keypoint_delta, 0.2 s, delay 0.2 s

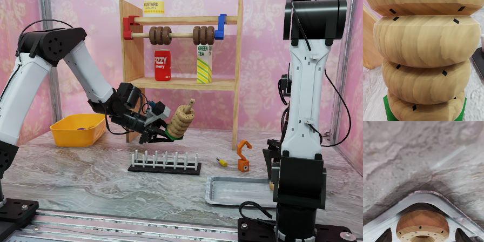R 252 328 699, -20 96 -18, 65 0 -76, 64. L -33 293 937, 92 40 3, -19 51 -84, 20. Camera 358, 0 25 97, 100 0 0

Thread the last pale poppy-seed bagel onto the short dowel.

R497507498501499494495499502 L500500500502494510498506490
